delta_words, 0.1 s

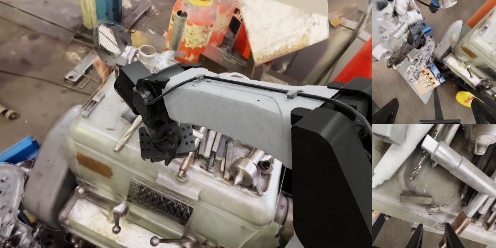R 56 504 282, 20 96 19, 96 -23 15, 30. L -328 254 110, -11 89 45, 96 -2 29, 94. Camera 558, 14 80 58, 98 -18 0

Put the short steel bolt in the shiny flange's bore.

R right 3 down 15 away 4 tipaway 0 close 1 L right 0 open 1
